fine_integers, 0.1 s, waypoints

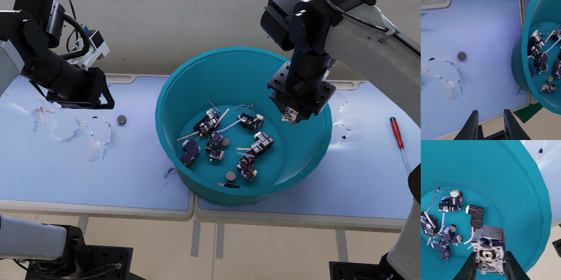R 289 -111 163, -1 0 -100, -56 -83 0, 34. L 284 264 180, 19 -29 -94, -17 -95 26, 31. Camera -72 7 719, 47 6 -88, 7 -100 -3
28898,-11077,16350,29986,-9281,-107,3384,28351,26446,17987,28386,-2031,3134,3086

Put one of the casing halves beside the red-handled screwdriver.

30943,-16107,16450,29899,-9319,-159,0,27650,24033,17721,28354,-1992,3173,3578
